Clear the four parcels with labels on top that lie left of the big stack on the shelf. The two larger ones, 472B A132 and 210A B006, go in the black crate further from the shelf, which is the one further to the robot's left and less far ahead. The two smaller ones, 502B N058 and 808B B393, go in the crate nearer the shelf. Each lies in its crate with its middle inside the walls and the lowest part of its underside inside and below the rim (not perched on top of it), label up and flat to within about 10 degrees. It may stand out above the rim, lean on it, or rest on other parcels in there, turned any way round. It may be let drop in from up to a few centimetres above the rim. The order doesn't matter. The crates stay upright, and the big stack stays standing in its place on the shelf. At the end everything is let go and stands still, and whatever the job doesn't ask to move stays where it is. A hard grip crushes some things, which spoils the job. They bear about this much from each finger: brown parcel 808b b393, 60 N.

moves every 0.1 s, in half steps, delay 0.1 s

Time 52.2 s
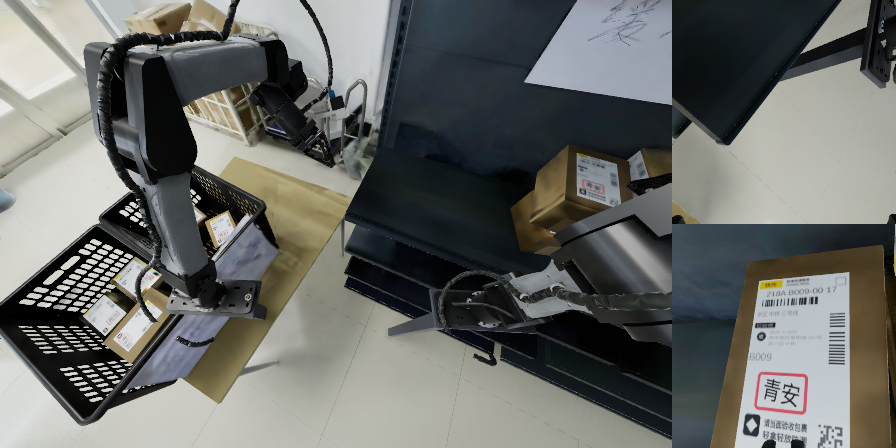C562 R639583307512563577589528463008 L500600343565566463521436426090

R571564434541480456491 L689452545537496468500
R547596456541474456491 L696444543537494463500
R510618488537470463500 L699440541538492459500
R492618506534472467500 L699438539538490458500
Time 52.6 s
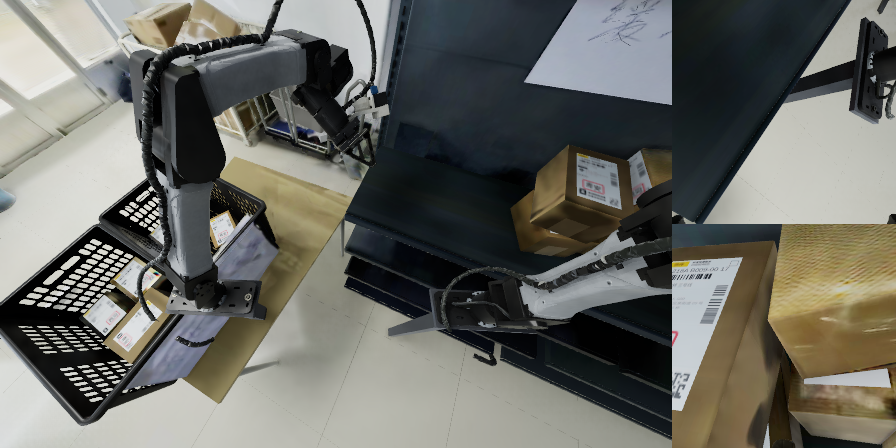C562 R651597295517548586595517472000 L524596339567565463517438423090

R486590512525480472500 L678440541537488457500
R486564512521486479500 L656438545536486459500
R489530509516494488500 L612442550533488462500
R489512507514498496500 L581444557532490464500
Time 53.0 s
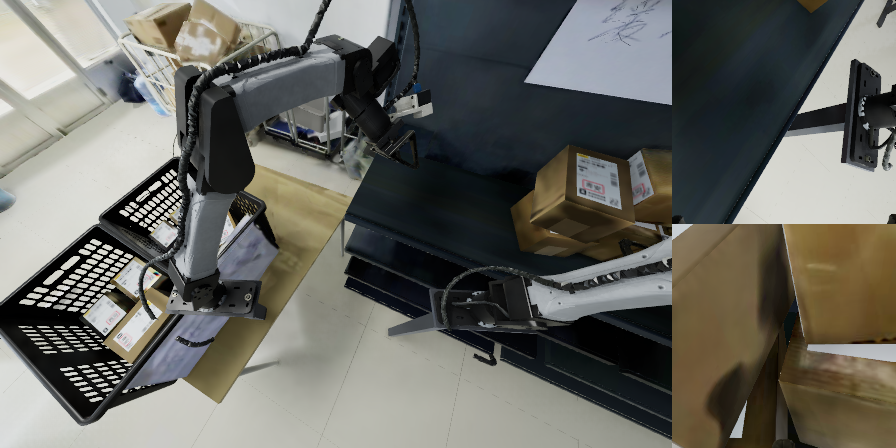C562 R650610297514541590598505483000 L542595336570563467517440422090

R486504506513500504500 L560448556532492464500
R483502507513500511500 L557450553532494466500
R481504507513502512500 L555452551532496466500
R481504507512502514500 L554452548532498466500
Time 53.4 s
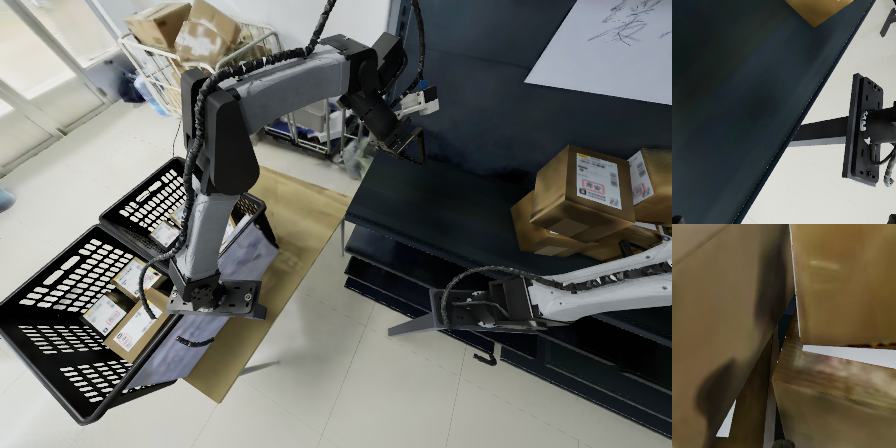C562 R650610297515539591599501484000 L544594338571563469519441422090

R482504505510502514500 L553452546532498466500
R488502505509500511500 L548454542529500467500
R491500503506500508500 L543460537526500470500
R493500502503500505500 L538462533523500474500
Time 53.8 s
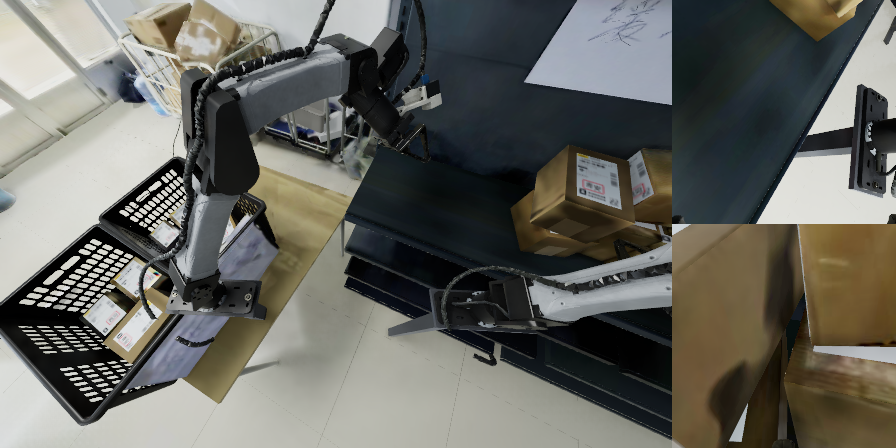C562 R649610298513535593598507484000 L546593340574561473516443419090

R496500501 L533466527520500477500
L528470524517500480500
L524476518514500483500
L519480514512500487500
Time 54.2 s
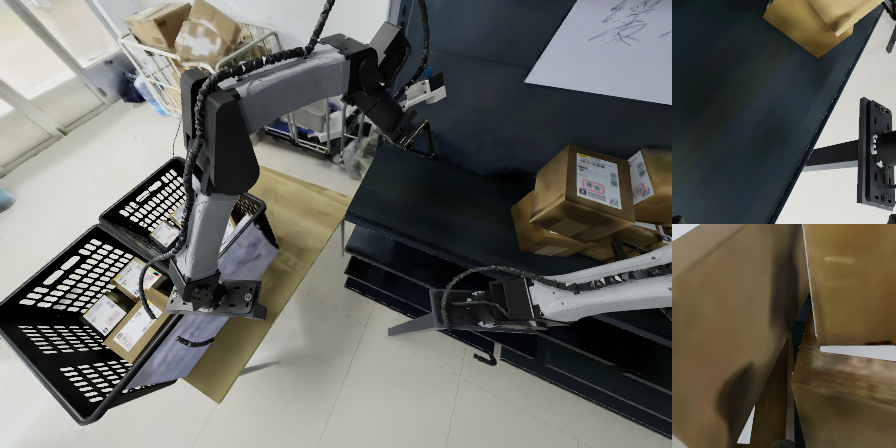C562 R648610298513535593598508484000 L549591342578558476513447417090

L513484511509500490500
L506490506506500494500
L503494503
hold
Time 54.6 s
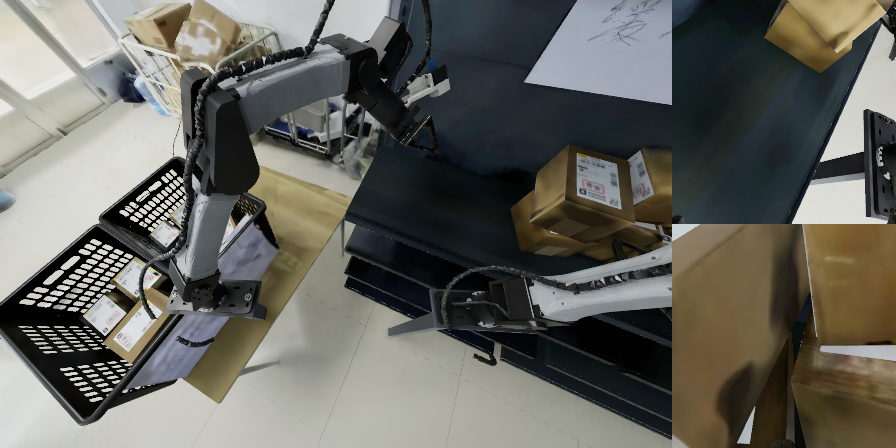C562 R648610298513535593598508484000 L550589344580555478511449415090

L497500497
L495502496
L495502496
L497500497
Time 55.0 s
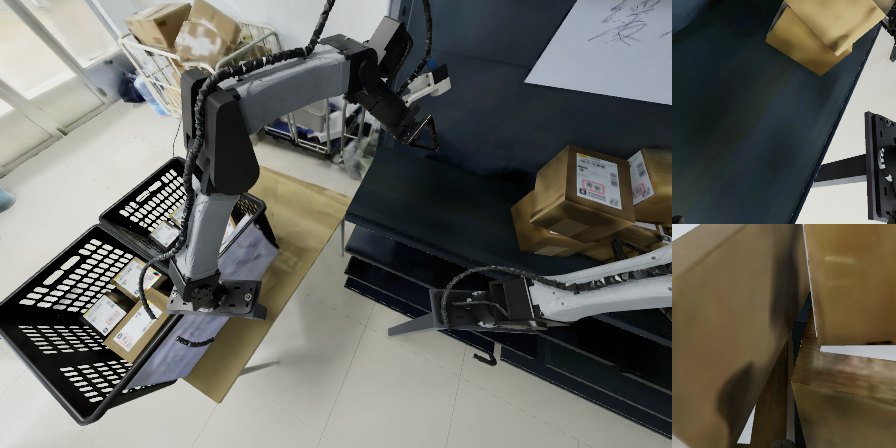C562 R648610298513535593598508484000 L551589344581555478511449414090

L497496497
L497494497
L497494497
L499492497
L498492499
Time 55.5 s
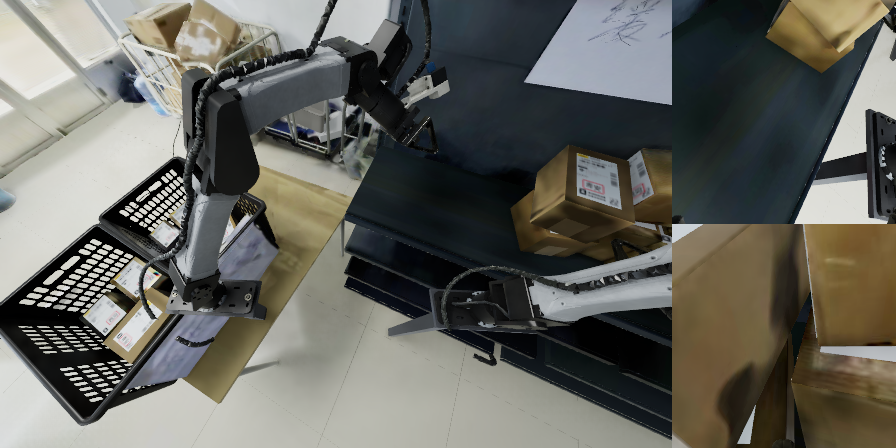C562 R648610298513535593598508484000 L550590344580555478511449415090

L498492499
R509518497 L498492499
R517534493 L499492497
R526556491 L499496497
R530572493
R532572499
